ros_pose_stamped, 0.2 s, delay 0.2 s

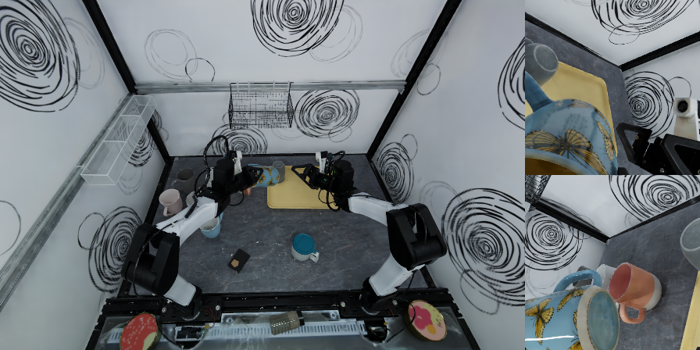R 437 -94 216, 60 77 -20, 30 -45 -84, 95. L 414 65 253, 67 -69 -27, -19 -51 84, 10. Camera -131 69 875, 65 -2 -76, -3 -100 0
right_pose: {position: {x: 0.4366, y: -0.0938, z: 0.2163}, orientation: {x: -0.773, y: 0.048, z: -0.359, w: 0.521}}
right_gripper: {position: 0.0945}
left_pose: {position: {x: 0.4136, y: 0.0646, z: 0.2526}, orientation: {x: 0.790, y: 0.099, z: 0.362, w: 0.484}}
left_gripper: {position: 0.0097}

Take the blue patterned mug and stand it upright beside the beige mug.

right_pose: {position: {x: 0.4544, y: -0.1007, z: 0.1814}, orientation: {x: -0.860, y: -0.034, z: -0.380, w: 0.338}}
left_pose: {position: {x: 0.4058, y: 0.0969, z: 0.2413}, orientation: {x: 0.897, y: 0.034, z: 0.287, w: 0.336}}
left_gripper: {position: 0.0000}
